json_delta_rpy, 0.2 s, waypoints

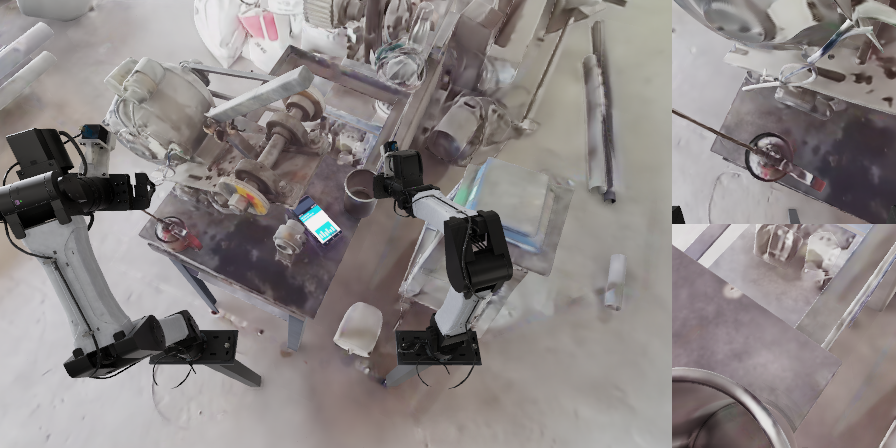R 450 -174 101, 68 30 -67, 24 -95 -17, 13. L 238 368 366, 63 -1 -78, 0 -100 1, 95. Camera -171 -41 978, 48 -1 -88, 0 -100 1

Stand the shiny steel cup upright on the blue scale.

{"right": {"position": {"x": 3.7, "y": 0.2, "z": 27.5}, "rotation": {"roll": 0.8, "pitch": -3.5, "yaw": 0.5}, "grip": 0.00}}
